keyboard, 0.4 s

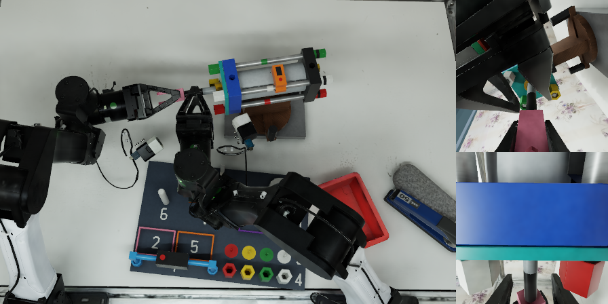R -54 839 418, 0 -1 100, 2 100 1, 38. L -98 839 422, 98 -3 18, -5 89 45, 24. Camera 990, 1 94 34, 100 -1 0

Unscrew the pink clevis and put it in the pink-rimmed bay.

R> r1 w2 x1 L> x24
